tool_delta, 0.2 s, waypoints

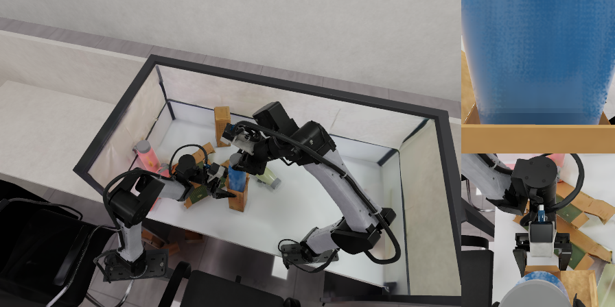R 16 618 336, -63 76 17, 31 5 95, 43. L 10 817 337, 95 -1 -32, -32 -2 -95, 61. Camera 982, -1 86 50, 100 1 0

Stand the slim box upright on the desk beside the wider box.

R496500506497499500490 L500500500500500500489
